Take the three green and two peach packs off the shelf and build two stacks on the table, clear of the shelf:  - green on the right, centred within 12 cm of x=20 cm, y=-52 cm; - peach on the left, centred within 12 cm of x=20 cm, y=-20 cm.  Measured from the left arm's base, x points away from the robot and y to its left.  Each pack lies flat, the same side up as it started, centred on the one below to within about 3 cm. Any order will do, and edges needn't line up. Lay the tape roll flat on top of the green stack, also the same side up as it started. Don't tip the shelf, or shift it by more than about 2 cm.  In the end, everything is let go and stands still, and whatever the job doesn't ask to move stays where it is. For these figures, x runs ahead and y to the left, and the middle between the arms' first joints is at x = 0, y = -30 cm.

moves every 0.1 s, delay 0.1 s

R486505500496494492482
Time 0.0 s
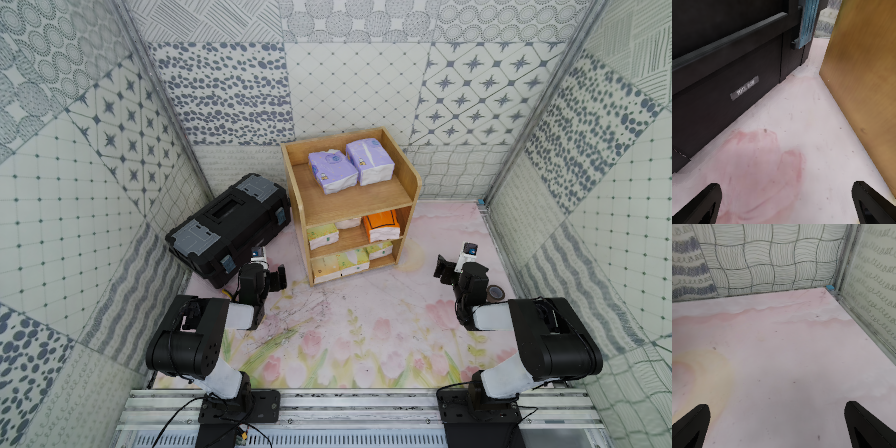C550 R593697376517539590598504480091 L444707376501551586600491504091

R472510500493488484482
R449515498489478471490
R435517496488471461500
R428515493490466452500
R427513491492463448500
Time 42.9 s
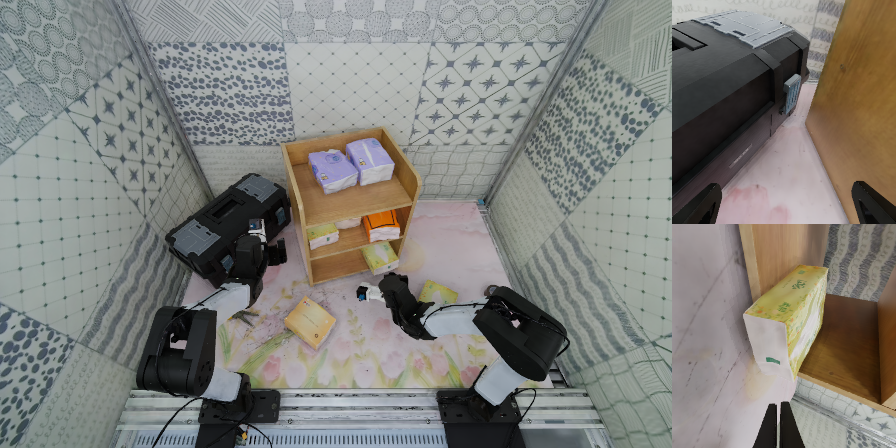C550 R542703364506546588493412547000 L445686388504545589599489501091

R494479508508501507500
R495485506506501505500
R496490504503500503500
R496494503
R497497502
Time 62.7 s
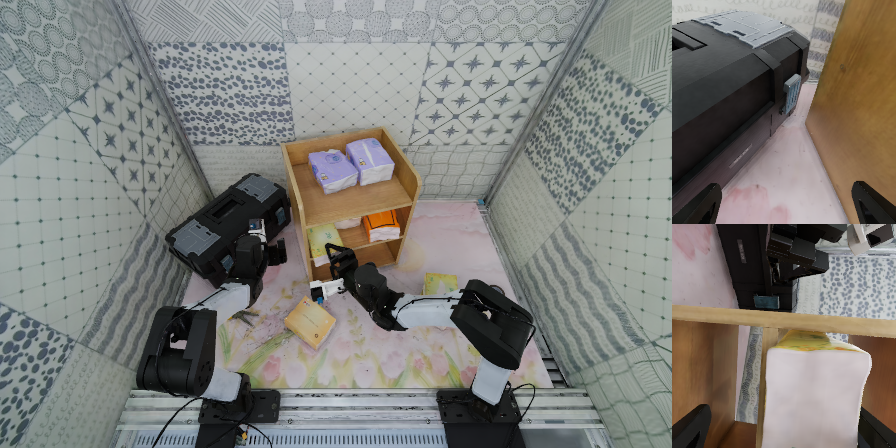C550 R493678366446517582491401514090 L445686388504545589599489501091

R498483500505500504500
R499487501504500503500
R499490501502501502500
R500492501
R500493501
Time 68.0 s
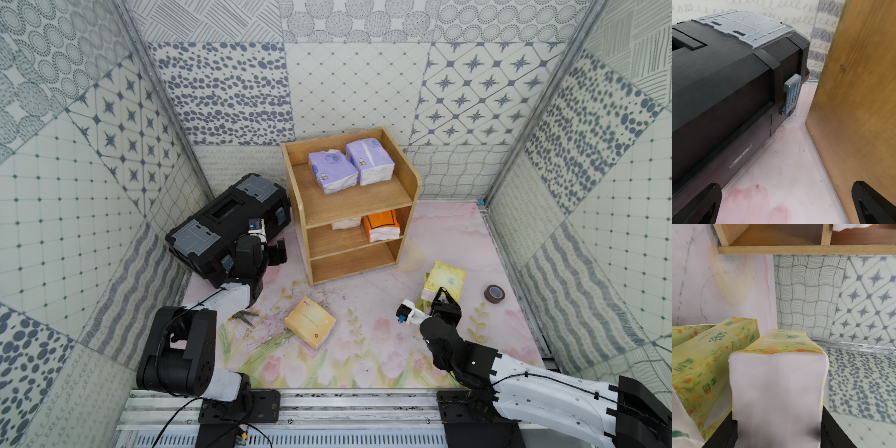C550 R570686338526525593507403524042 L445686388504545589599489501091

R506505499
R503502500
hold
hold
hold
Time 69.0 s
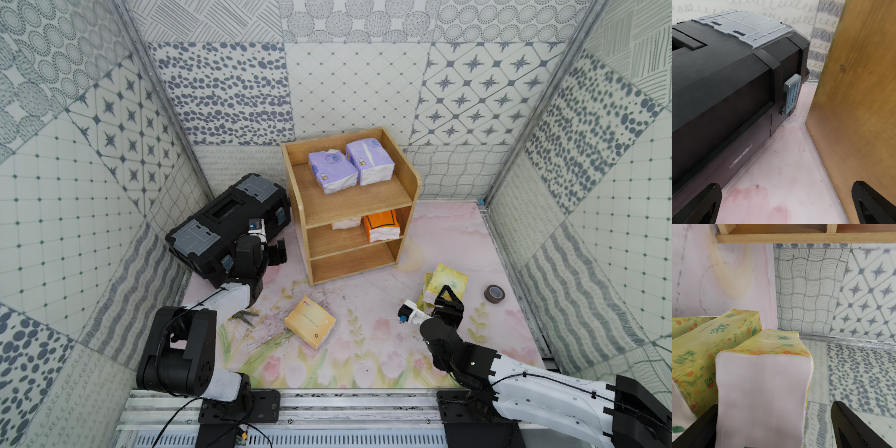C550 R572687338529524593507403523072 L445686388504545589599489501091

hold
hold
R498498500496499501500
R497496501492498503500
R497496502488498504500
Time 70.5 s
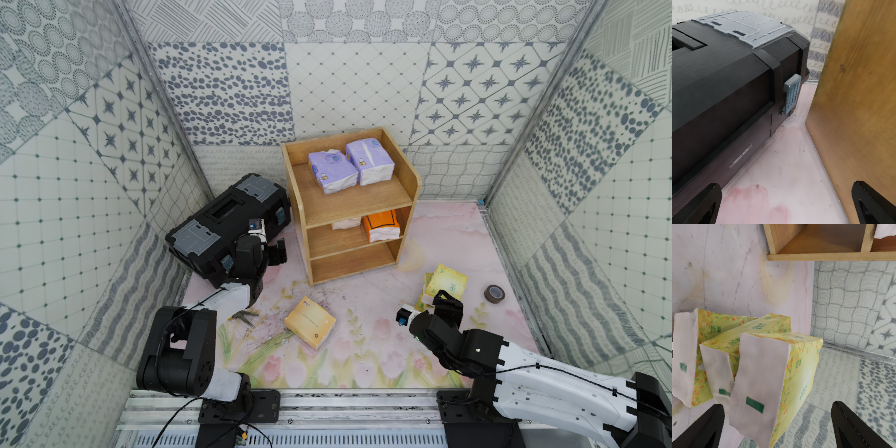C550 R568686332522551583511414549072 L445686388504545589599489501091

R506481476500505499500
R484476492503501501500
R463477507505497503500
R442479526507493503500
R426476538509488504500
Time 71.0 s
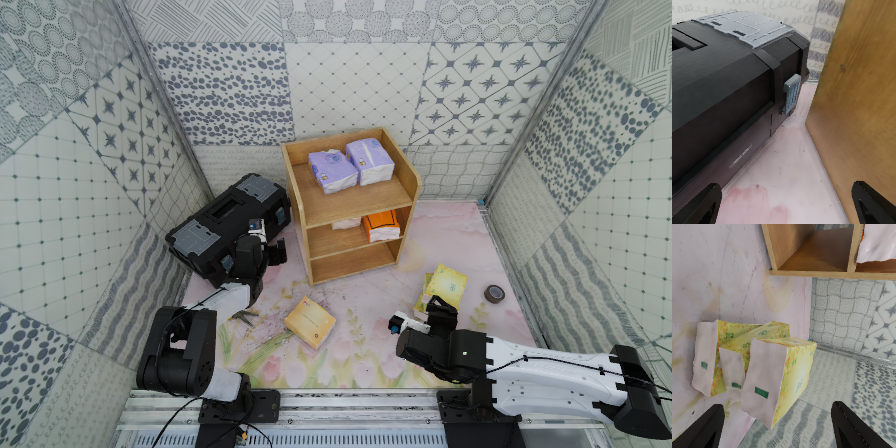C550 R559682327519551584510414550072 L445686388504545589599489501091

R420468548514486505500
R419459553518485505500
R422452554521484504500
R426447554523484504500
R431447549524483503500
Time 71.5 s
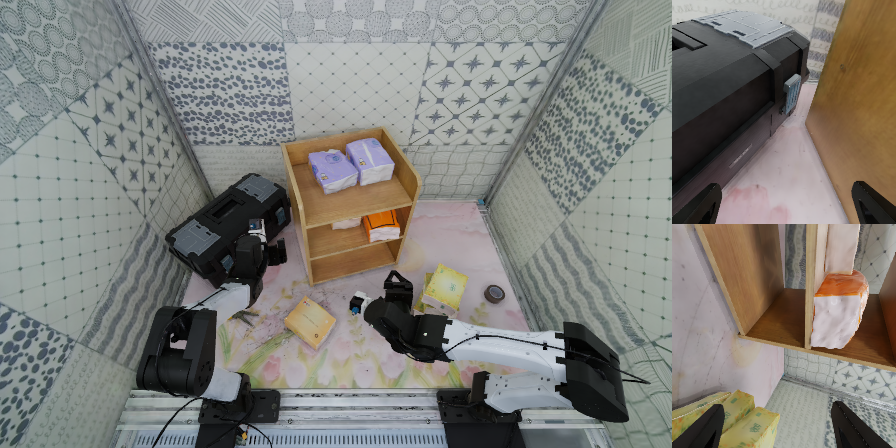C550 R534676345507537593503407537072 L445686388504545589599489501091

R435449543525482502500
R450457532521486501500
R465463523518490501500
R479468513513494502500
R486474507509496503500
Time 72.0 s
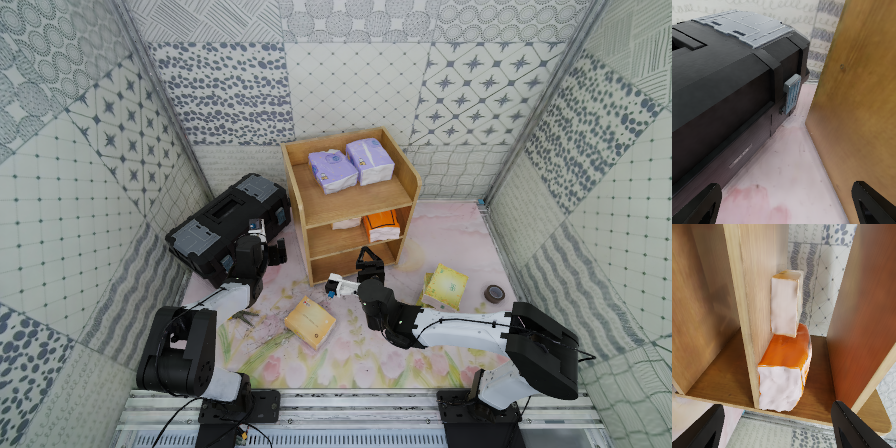C550 R518668358494516598495401516072 L445686388504545589599489501091

R489481504505497503500
R490486503503497503500
R490489503502497503500
R491490503502497503500
R492493503501498503500
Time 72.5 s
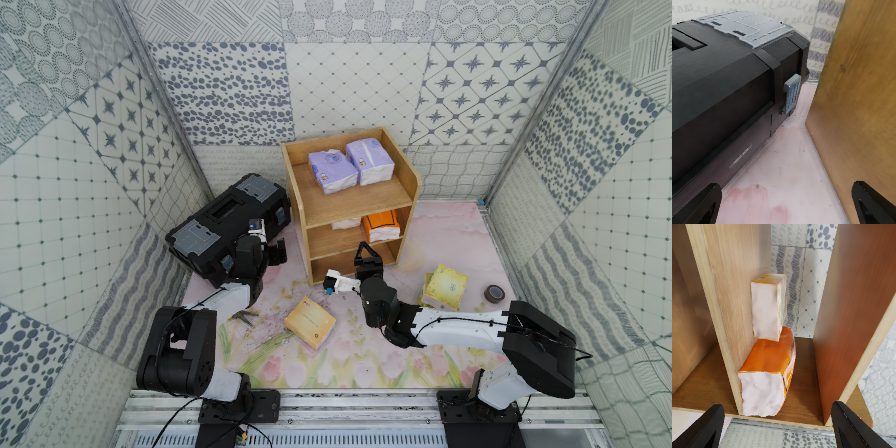C550 R516664359493511599496401511072 L445686388504545589599489501091

R495497501
R498500501
hold
hold
hold
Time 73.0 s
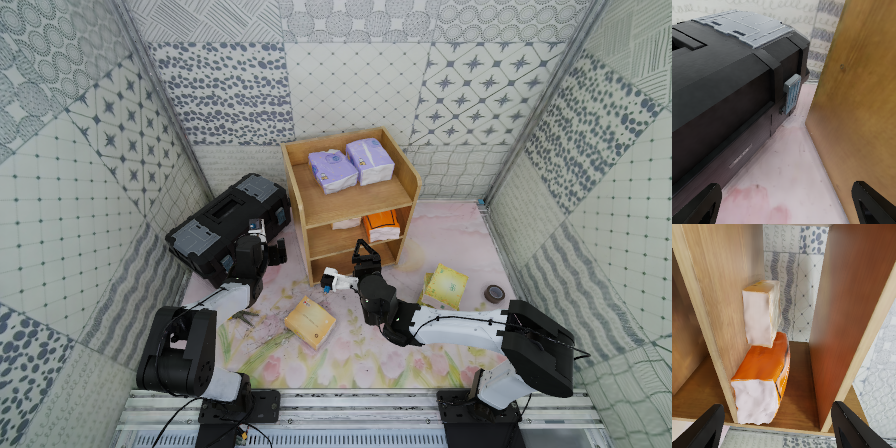C550 R514662360491510599498400510072 L445686388504545589599489501091

R499501507500500500460
R497501514501500500460
R495501520501500500460
R494500521502500500467
R493498521503499500476
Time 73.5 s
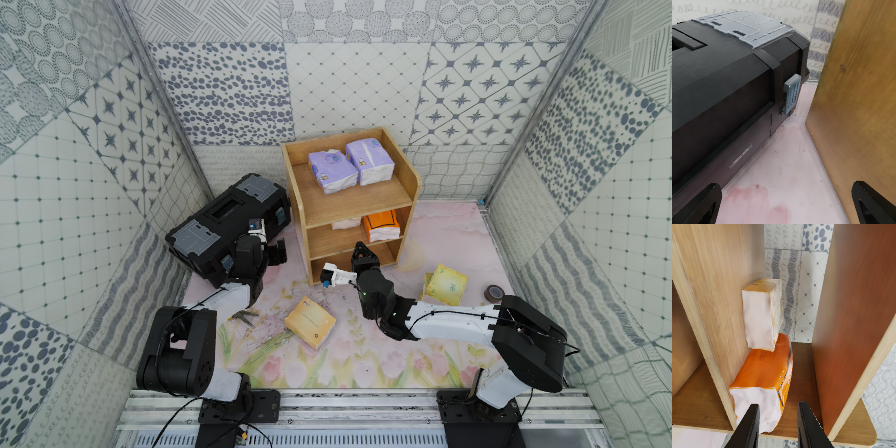C550 R514663365492510599498401510013 L445686388504545589599489501091

R492496521503499501500
R490496527504498501500
R489496534504498501500
R488497540505498500500
R487498542505498500500
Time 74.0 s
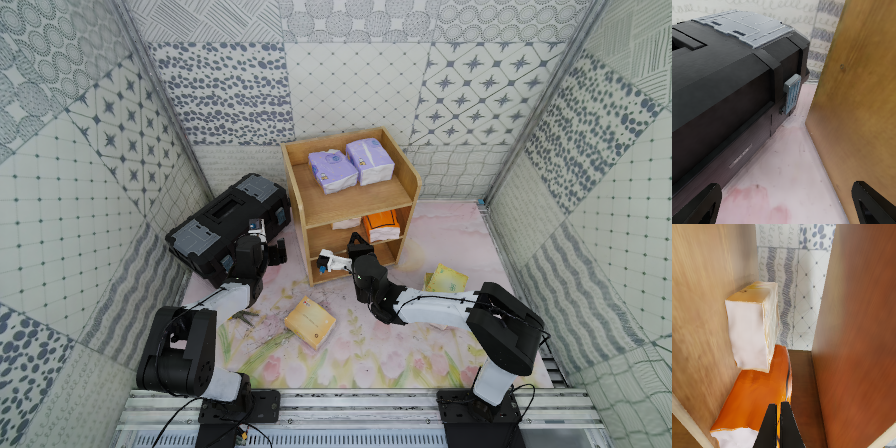C550 R511664377492507599499400507000 L445686388504545589599489501091

R487498537505498500500
R488497531505498500500
R491496517504498500500
R494496507503498500500
R496497500
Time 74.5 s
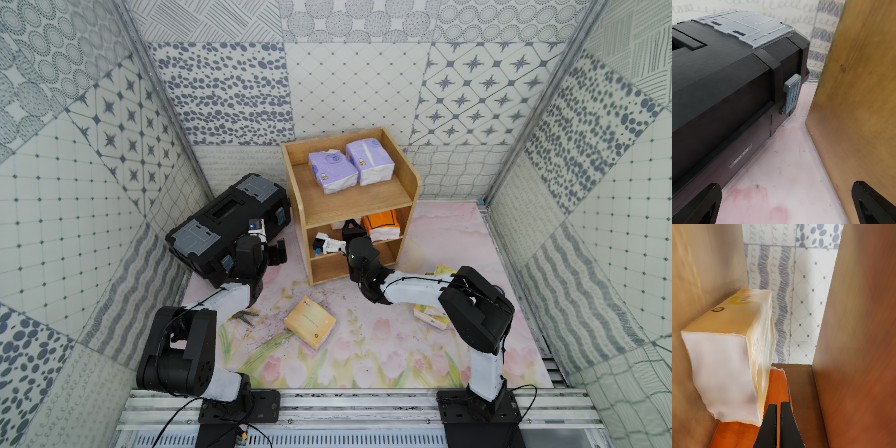C550 R508664390492503600499400503000 L445686388504545589599489501091

R497497499
R498498499
R498499499
hold
hold
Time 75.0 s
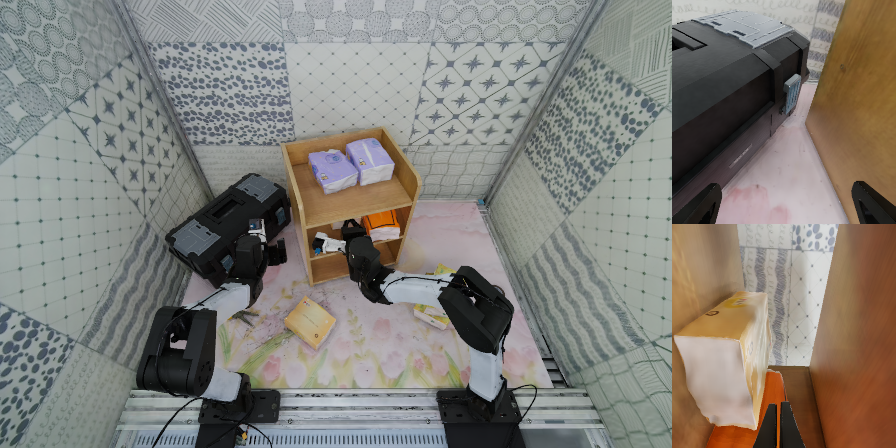C550 R508663390491502600500400502000 L445686388504545589599489501091

hold
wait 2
R499503503499500499500
R499504505
R498505507498500498500
R498504506
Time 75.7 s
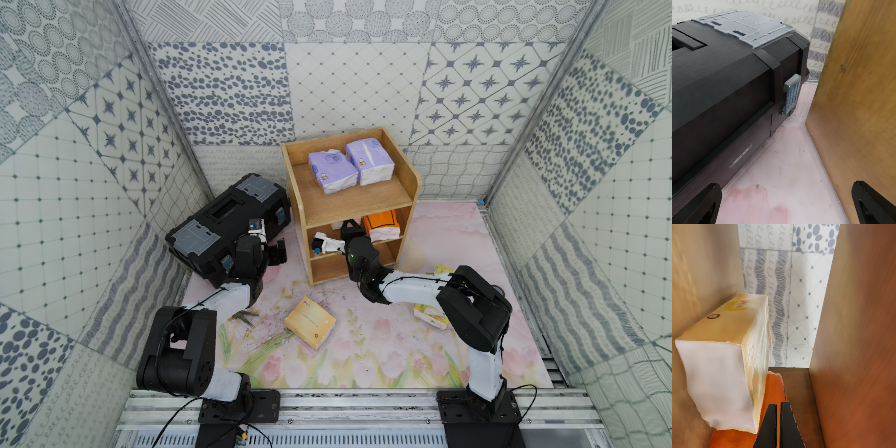C550 R507664391491502600499400501000 L445686388504545589599489501091

R499503508
R500503509
R500504510498500498500
R500504510
R500503510
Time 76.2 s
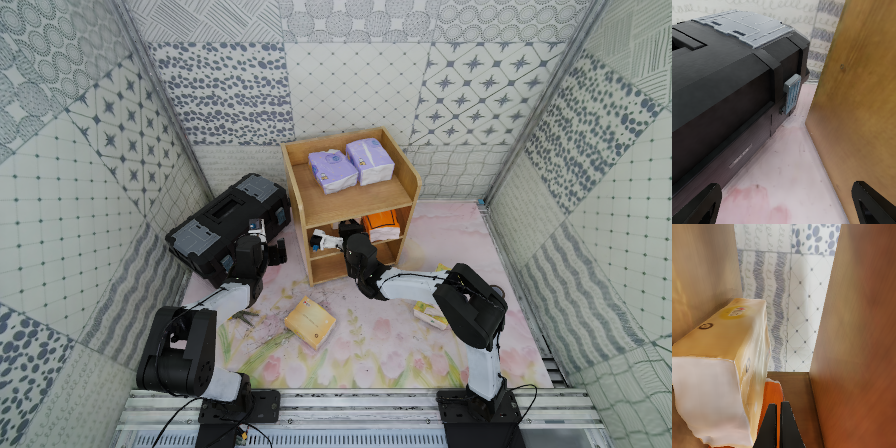C550 R506664393490501600499400501000 L445686388504545589599489501091

R500503510499500499500
R499502510
R499502510
R500501508
R501501505
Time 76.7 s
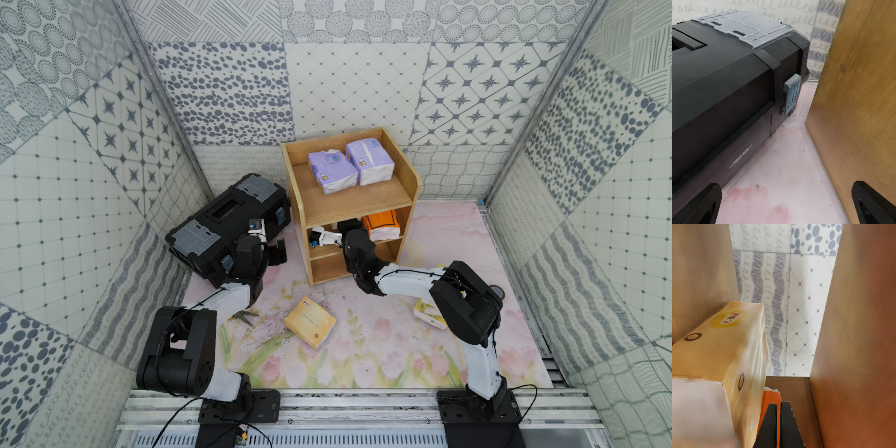C550 R505663397490501600500400501000 L445686388504545589599489501091

R502503503
R502505502
R502505502
R502504502
R501502501
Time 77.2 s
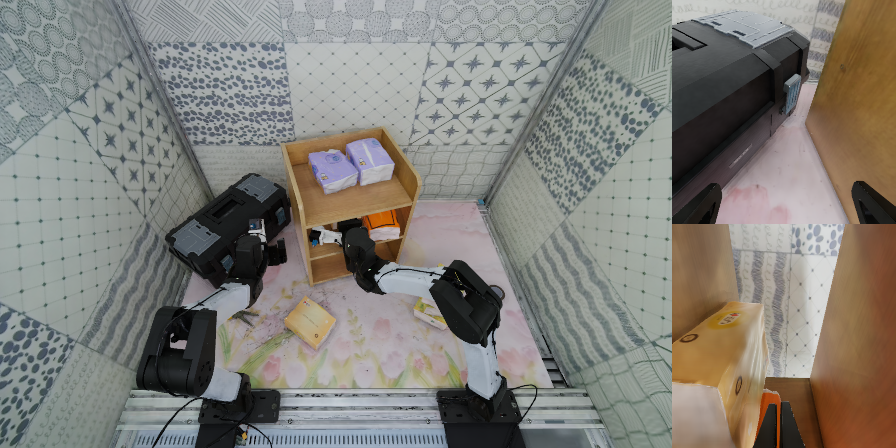C550 R505663398490502599499400501000 L445686388504545589599489501091

hold
hold
hold
hold
R501499499496500502500
R502499498492500502500
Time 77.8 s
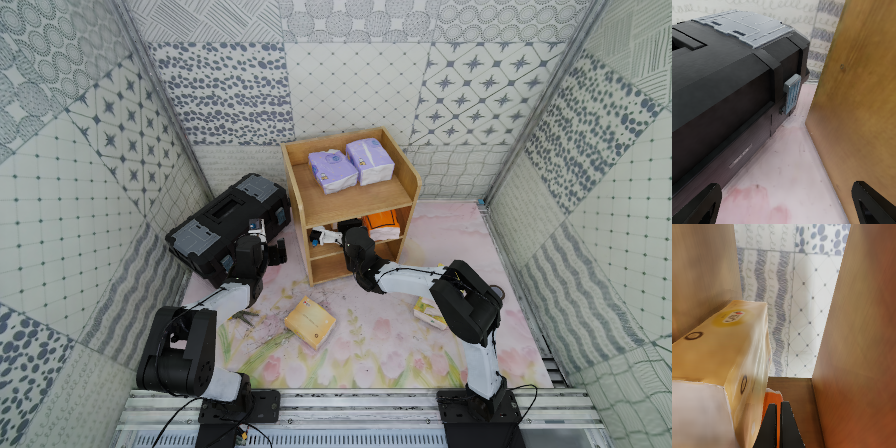C550 R505664398490503599498400503000 L445686388504545589599489501091

R501508498486500501500
R501514497483501500500
R503513496483501499500
R504516494483500498500
R505514493487500497500
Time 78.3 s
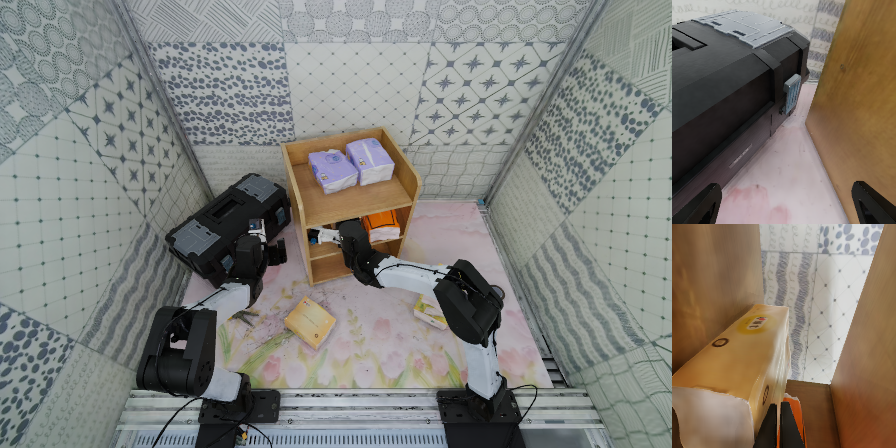C550 R504667399491517598498401517000 L445686388504545589599489501091

R505513493490500497500
R505513494493500497500
R506512494494500497500
R505512494494499497500
R505512494494499497500
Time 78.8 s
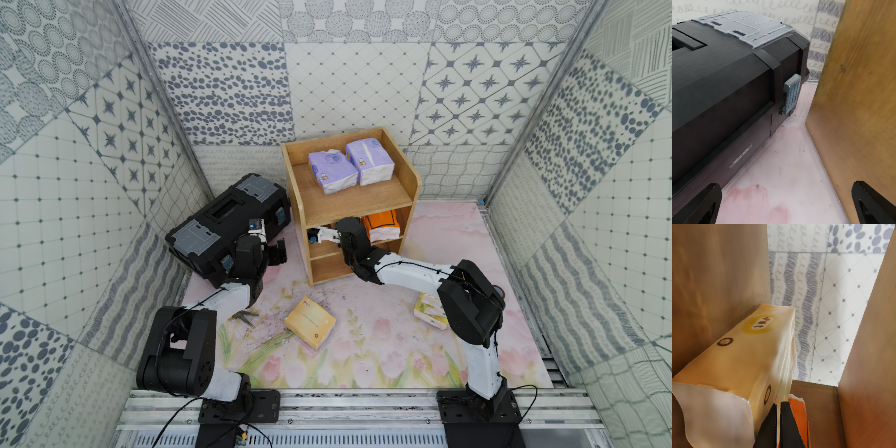C550 R504668398491522597498402522000 L445686388504545589599489501091

R505512494495500497500
R505512495496500497500
R504512496497500497500
R503511497497500497500
R502511499497501497500
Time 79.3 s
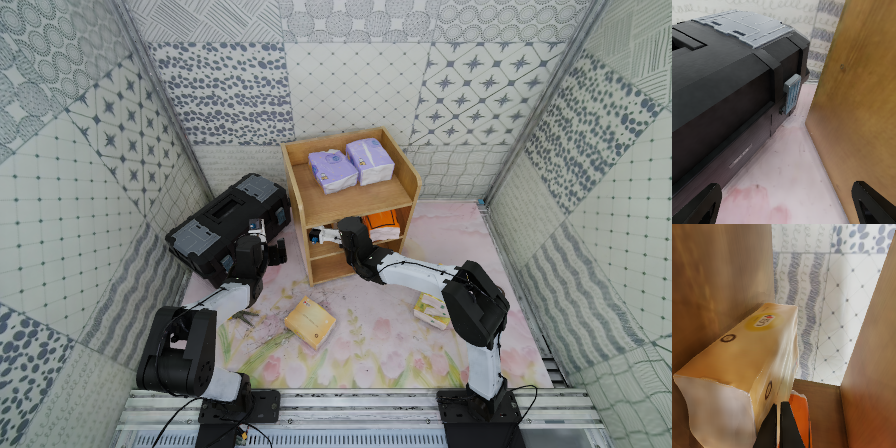C550 R505668397490525596498403524000 L445686388504545589599489501091

R501510499498500498500
R501509499
R501509499
R501508499
R501508500
R501508500
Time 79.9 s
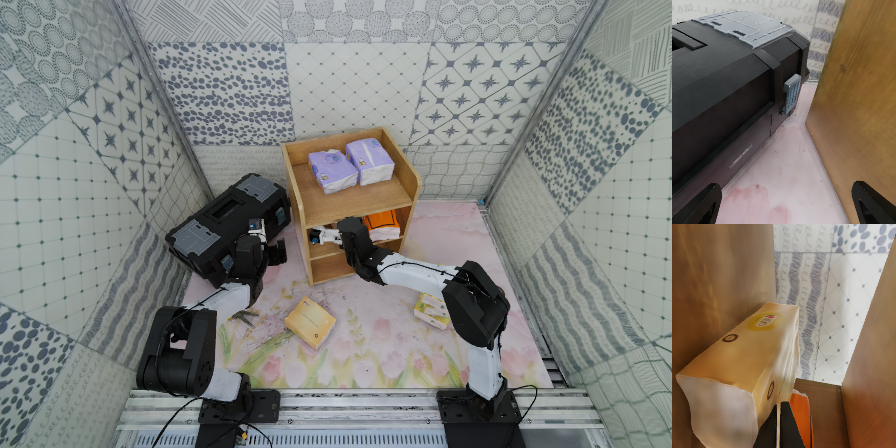C550 R505668397490525596498403525000 L445686388504545589599489502091

R504511486496501497500
R508514472494502496500
R510514461493501495500
R510514457492501495500
R508514457492501495500
R507514458491501495500
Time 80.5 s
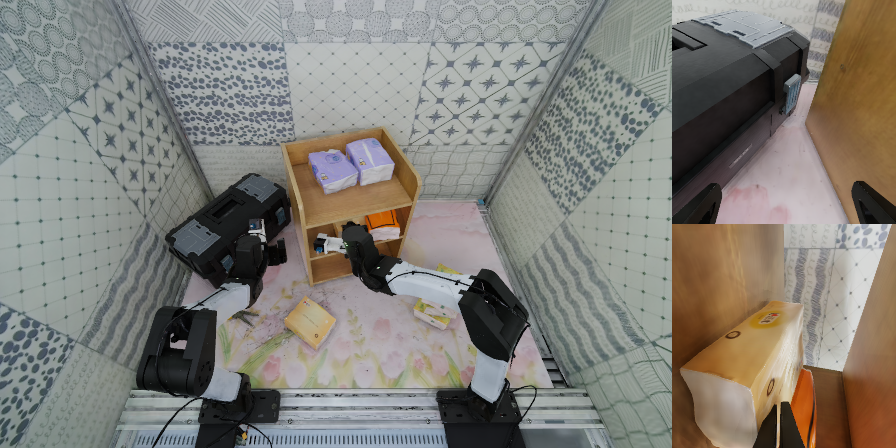C550 R509668388491528596498404528000 L445686388504545589599489502091

R506514462492500496500
R506513465492500496500
R502497479495499497500
R498482491496499497500
R495475499498499498500
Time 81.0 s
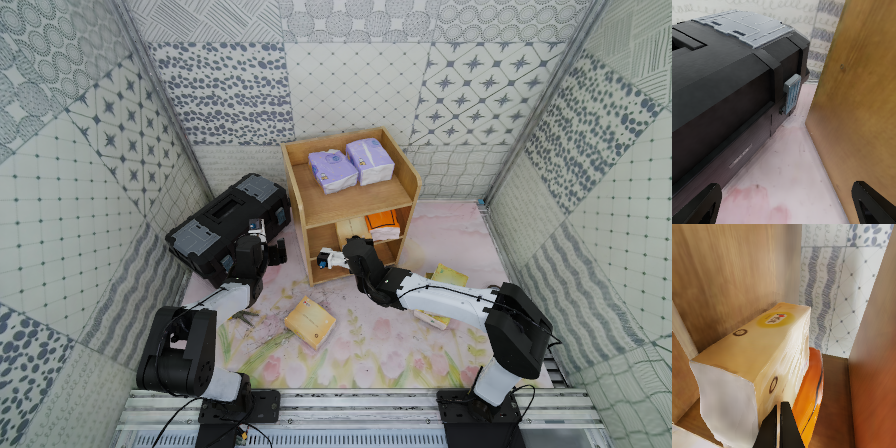C550 R512668375493535593496406535000 L445686388504545589599489502091

R494469502
R499472483501499502500
R504473464502499504500
R505469456503499506500
R505466460504500508500
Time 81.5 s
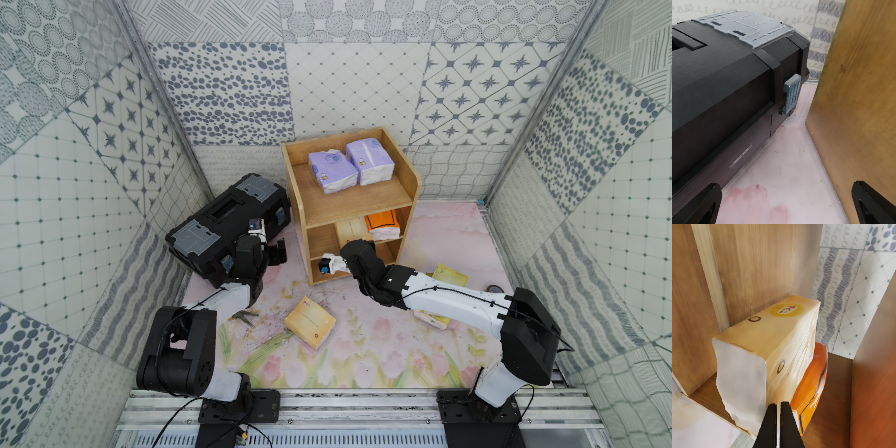C550 R514667367495543590487410542000 L445686388504545589599489502091

R502465481506502510500
R500468495507503510500
R497472503507503510500
R495473504507502510500
R494471505508502510500
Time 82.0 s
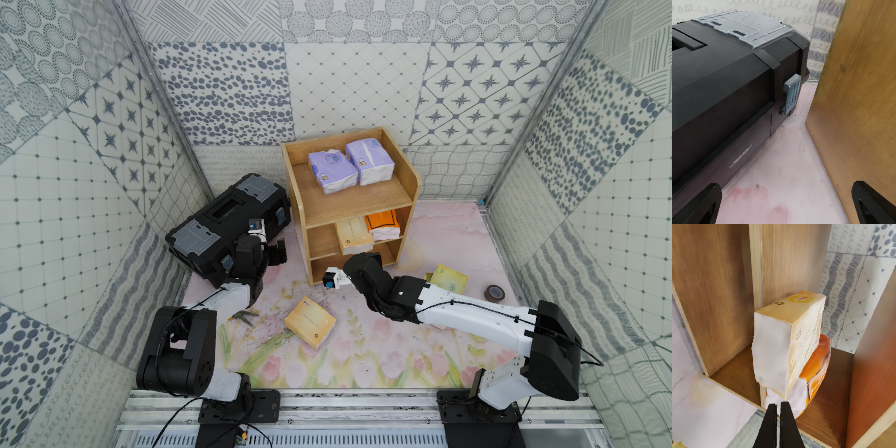C550 R517665358494546589485412545000 L445686388504545589599489502091

R493471505508502510500
R493471505508502510500
R492473504507501510500
R493476504506500509500
R494481504505500507500
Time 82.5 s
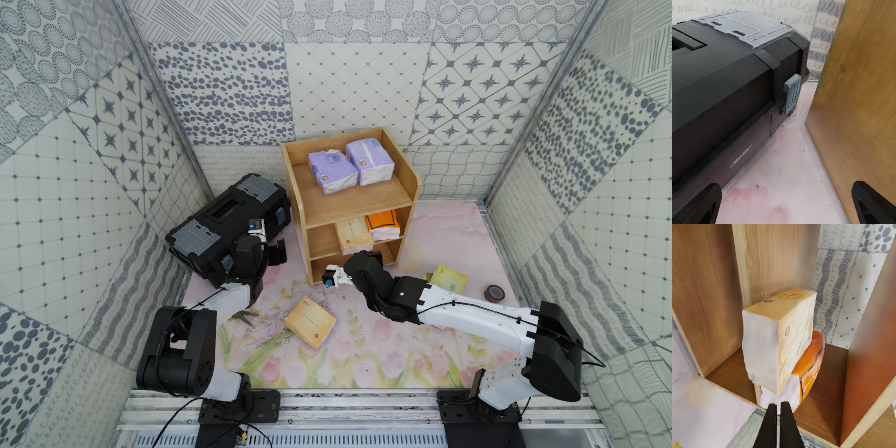C550 R516662359494542590489410542000 L445686388504545589599489502091

R495488503503500505500
R497495502
hold
R499503500
R500504500
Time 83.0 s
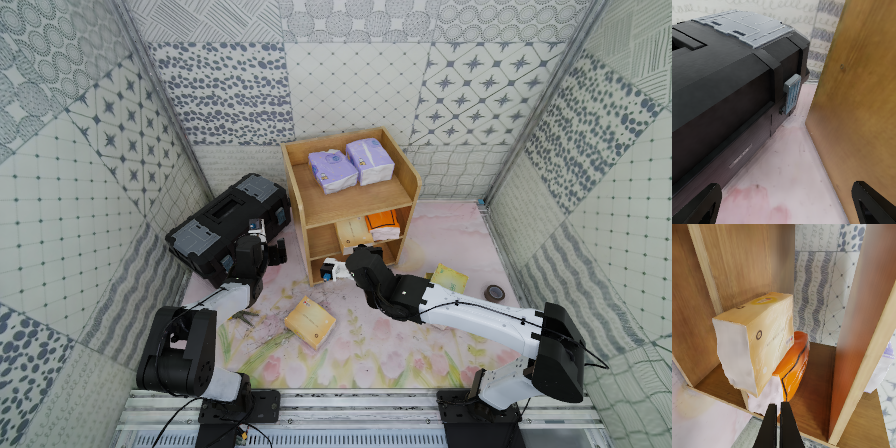C550 R515658360492538592495408538000 L445686388504545589599489502091

R500504500
R500504500
R500503500
R500503500
R500503500
R500504500
R500503500
R500503500
R500503500
R499503499
R499505500502498500540
R499507501505497501540
R499512500507496502540
R499512499508495502540
R500505500509495504540
R501500501510495506525
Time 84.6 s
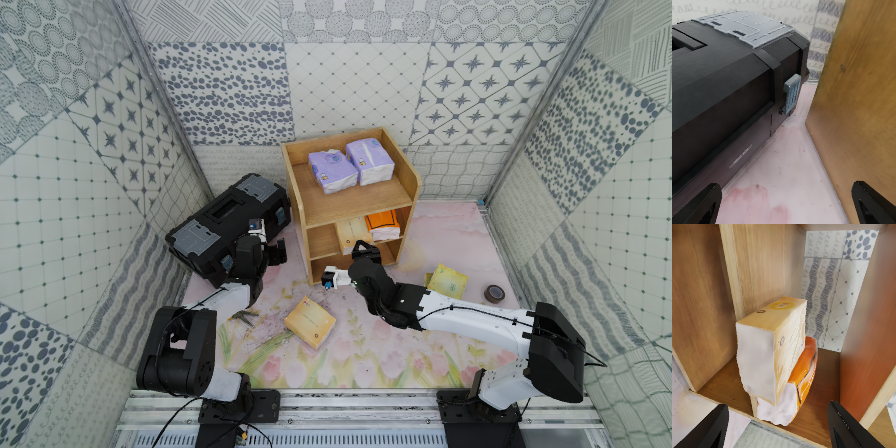C550 R515665359489535593491407535074 L445686388504545589599489501091

R501500502511496506508
R501504503510496505500
R501504502510497505500
R501505502510497505500
R501507502510497504500
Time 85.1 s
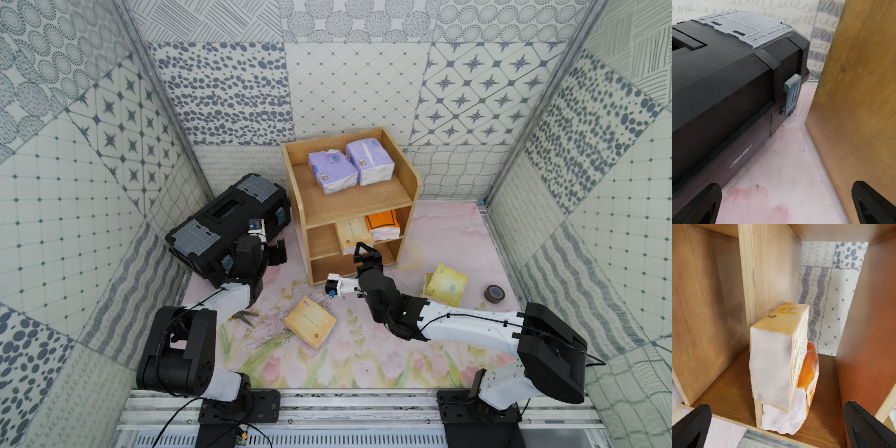C550 R515669359483528595492404526090 L445686388504545589599489502091

R501509502510496504500
R502508502510496504500
R502506501510496504500
R498500509510497505500
R495495517510497506500
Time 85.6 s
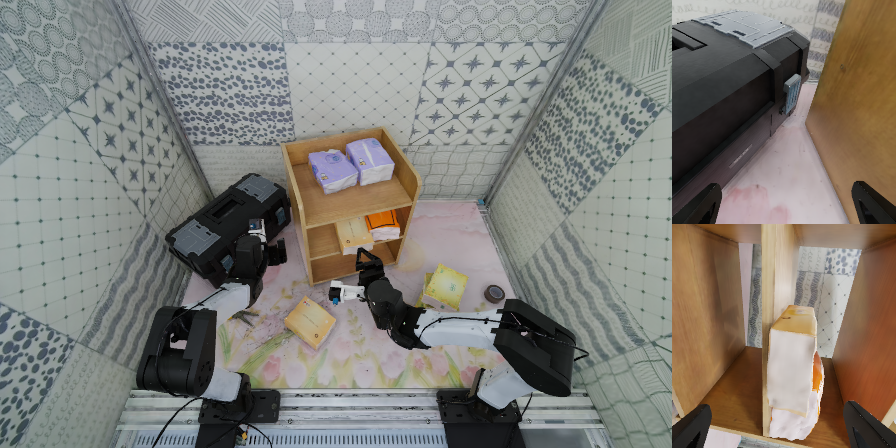C550 R516675359479518596492402517090 L445686388504545589599489502091

R493494526507498505500
R491494530504498503500
R491488527504499504500
R492486523503499504500
R496491513502499503500
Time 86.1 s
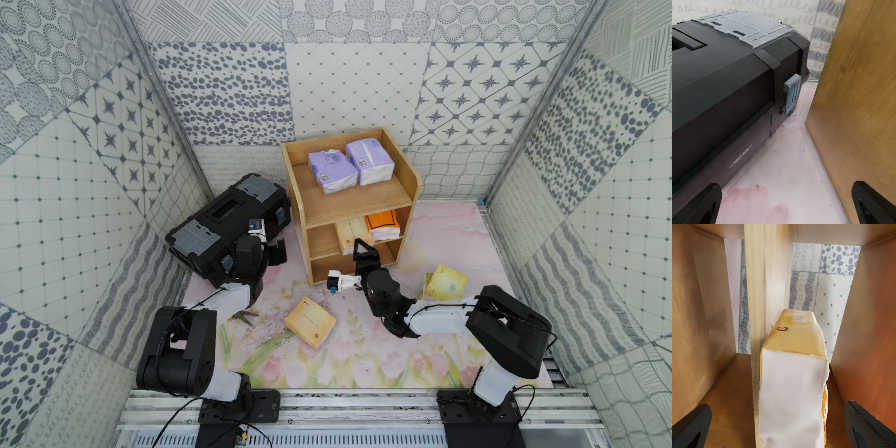C550 R514675369478513597495401512090 L445686388504545589599489502091

R497495507
R498499502
R498500501
hold
hold
hold
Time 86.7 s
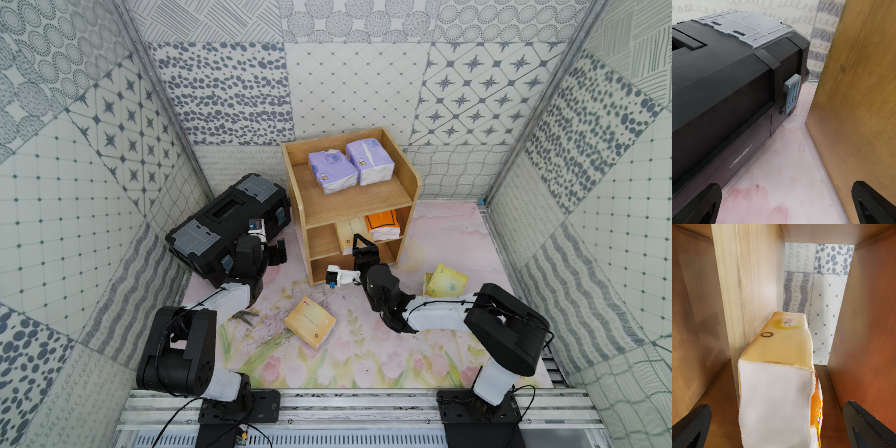C550 R513674371477511597496401511090 L445686388504545589599489502091

R500498502
R500497501
R500497501
R500498501
R500498501
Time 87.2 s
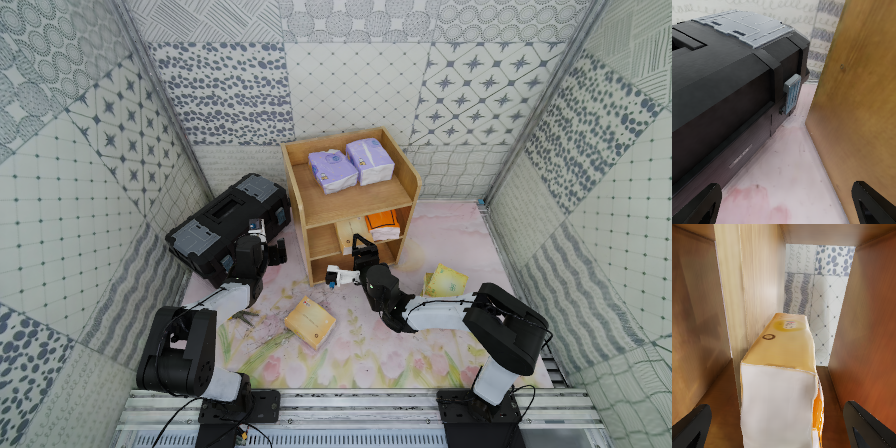C550 R513674372477511597496401511090 L445686388504545589599489502091

hold
hold
hold
hold
R501500500500500500460
R501500500500500500460
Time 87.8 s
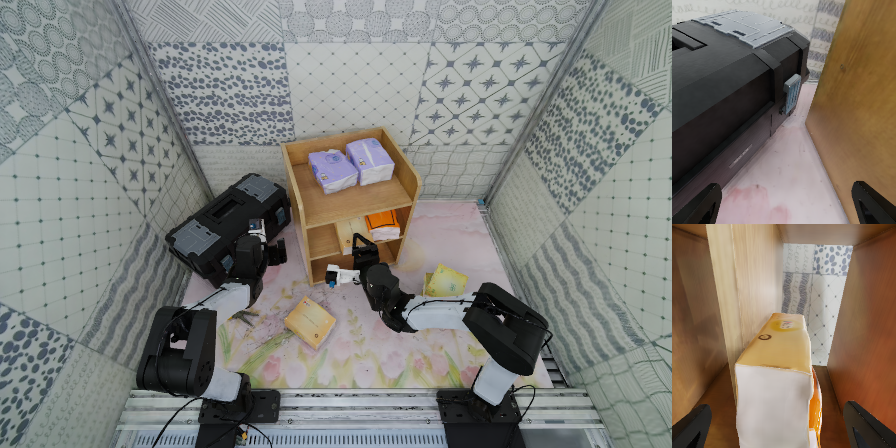C550 R513674372477511597497401510080 L445686388504545589599489502091

R500500500500500500460
R500500499500500500471
R500500499500500500480
R500500499500500500487
R500500499500500500487
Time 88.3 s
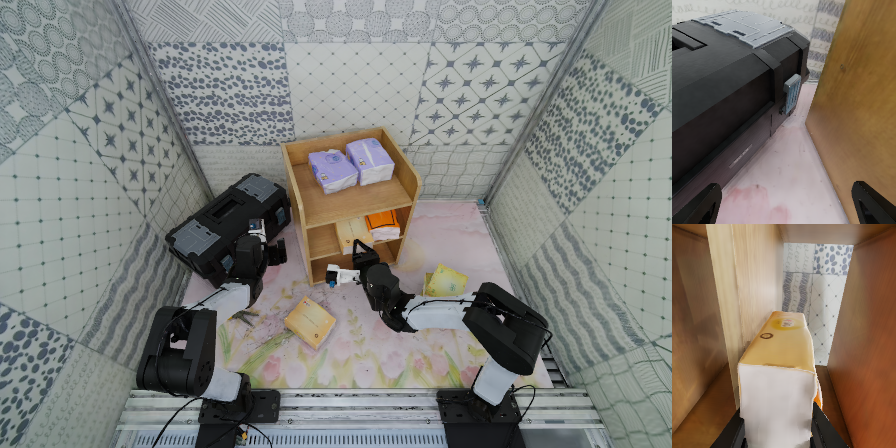C550 R513674372477511597497401510036 L445686388504545589599489502091

R500500499500500500487
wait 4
R504491491500501500490
R508481482499502501490
R515480456
R522481433
R523492418499501501490
R522501416498501500490
R492522432495491498490
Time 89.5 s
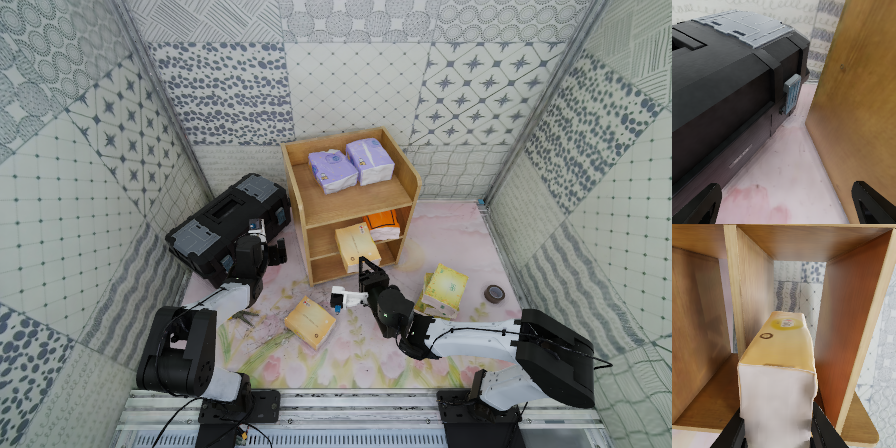C550 R515667349472510595498400509036 L445686388504545589599489502091

R463541447493482496490
R443555459492476494490
R434559459492471494490
R439549461493471499490
R445539465493474504490
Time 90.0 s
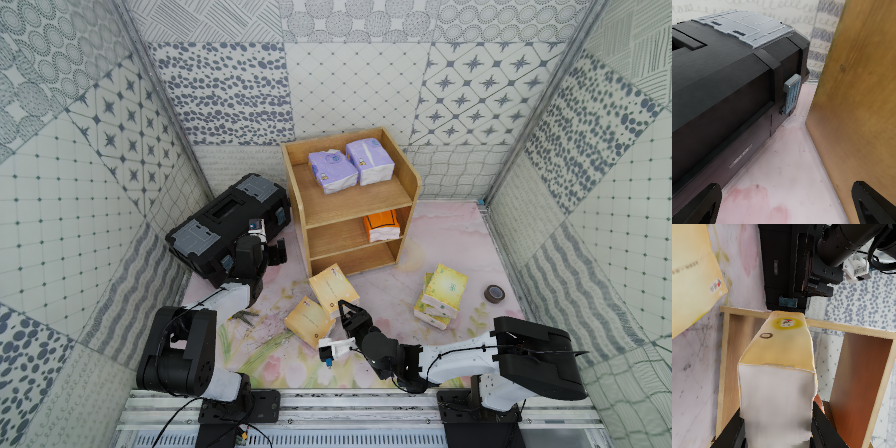C550 R502683329452521585484403515036 L445686388504545589599489502091

R463526478495483507490
R478518487497490509490
R488510494499495508490
R493509497499498507490
R496505498499499505490
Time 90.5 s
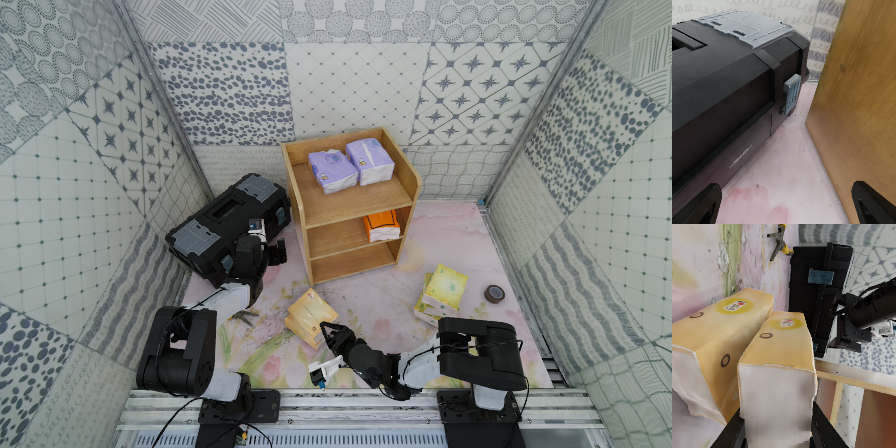C550 R490701321436528571477404517036 L445686388504545589599489502091

R498501499499500504490
hold
hold
hold
R500501499499500502540
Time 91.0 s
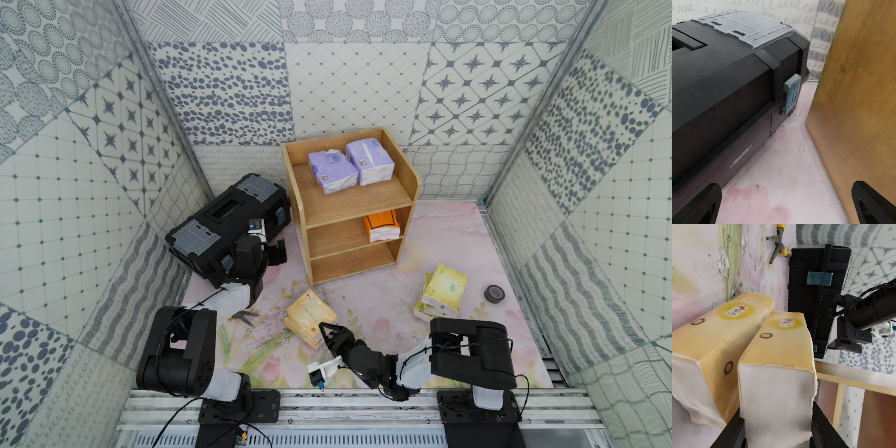C550 R489702321435527571479404517036 L445686388504545589599489502091

R500501499499500502540
R501502499499500501530
R502504499499500499506
R502505499
R502505499
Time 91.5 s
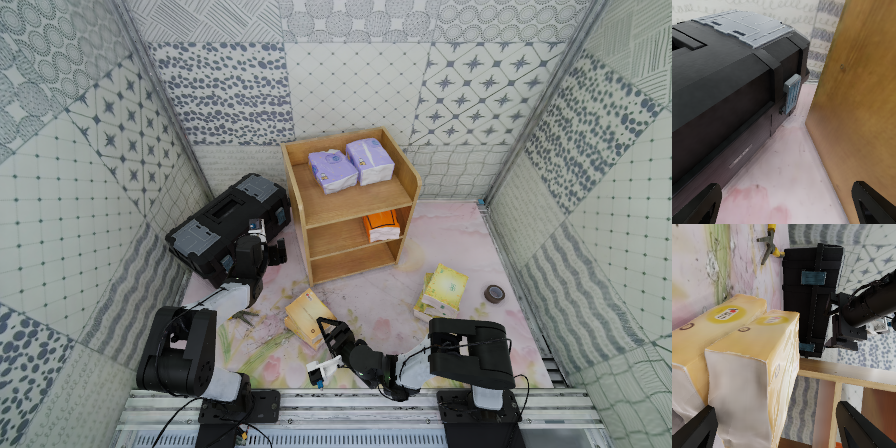C550 R489700321434524571483403518079 L445686388504545589599489502091

R502505499
R502505499
R501500501498500496500
R499495503496500495500
R498491503494500494500
R495485504493500495500
R494485504492500494500
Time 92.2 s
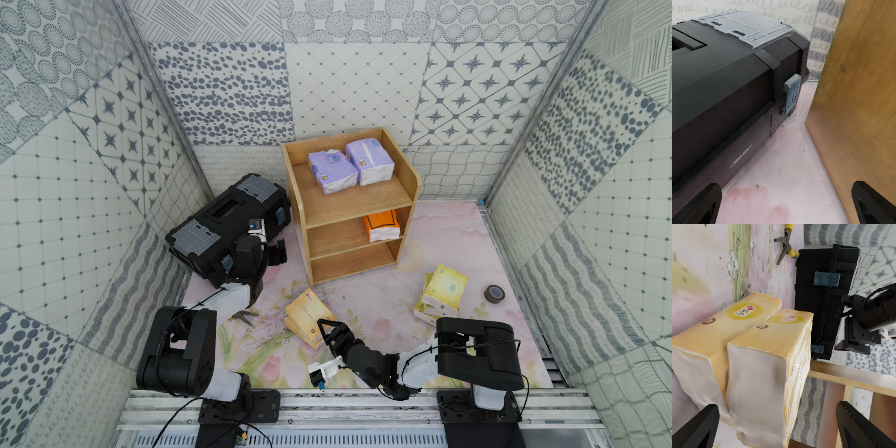C550 R489702321436532570477405522079 L445686388504545589599489502091

R497492505491501492500
R499495505490501490500
R500496505490501490500
R511497495492501491500
R523498485494501492500
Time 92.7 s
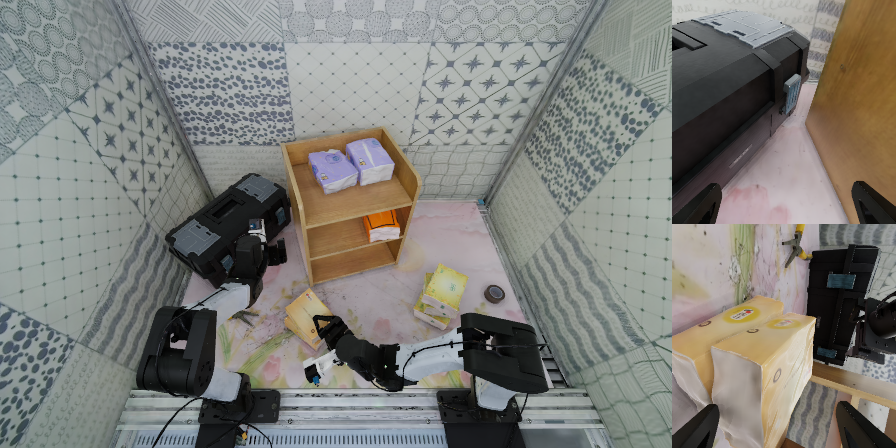C550 R488700321440545566468411532079 L445686388504545589599489502091

R533485480496502495500
R537474477497502497500
R548457505493510502500
R557447532489518506500
R574453551484525507500
